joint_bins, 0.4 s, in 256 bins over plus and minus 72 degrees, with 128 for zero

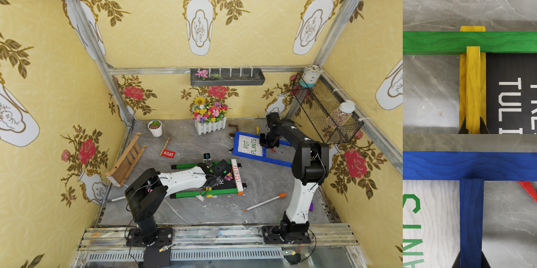R joints -1 117 95 -56 0 13, 437 -300 91, 21 2 -98, -23 -97 -7, 14. L joints -59 100 66 -39 -27 -57, 256 38 85, 51 3 -86, 7 -100 0, 10. Camera -140 64 889, 65 0 -76, -1 -100 -1

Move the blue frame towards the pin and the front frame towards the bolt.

146 124 116 129 140 194 0 148 115 103 148 135 149 0
